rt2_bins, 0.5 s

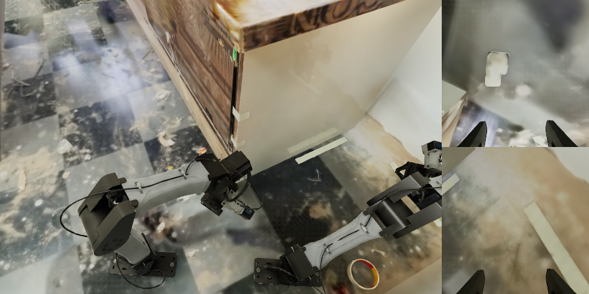R 314 -631 96, 59 5 -81, -15 -97 -17, 62. L 185 -10 87, 9 -8 -99, -84 53 -12, 59. Camera -116 -29 857, 55 4 -83, 6 -100 0

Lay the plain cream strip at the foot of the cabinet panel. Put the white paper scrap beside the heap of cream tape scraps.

0 113 95 127 97 118 155 83 128 102 126 138 147 94 90
